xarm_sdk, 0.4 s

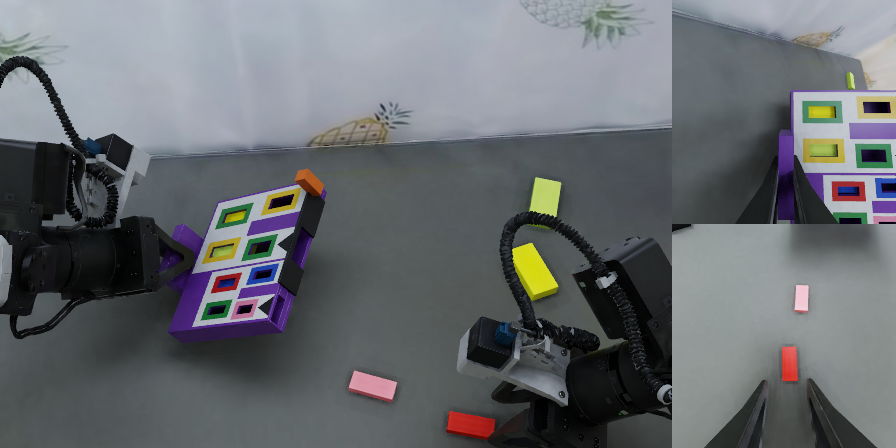R 140 -138 42, 14 61 -78, 96 -27 -4, 39. L 320 154 57, 39 -65 -66, -28 -76 58, 12. Camera -183 35 808, 58 -4 -81, -7 -100 0
right.set_servo_cartesian([139.8, -138.4, 41.8, -177.1, -39.0, 72.6])
right.set_gripper_position(357)
left.set_servo_cartesian([319.8, 153.6, 57.2, 138.4, -28.7, 2.6])
left.set_gripper_position(108)

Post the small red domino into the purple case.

right.set_servo_cartesian([145.8, -132.1, 46.5, -178.8, -41.5, 74.2])
right.set_gripper_position(360)
left.set_servo_cartesian([319.7, 153.7, 57.3, 138.5, -28.6, 2.5])
left.set_gripper_position(0)
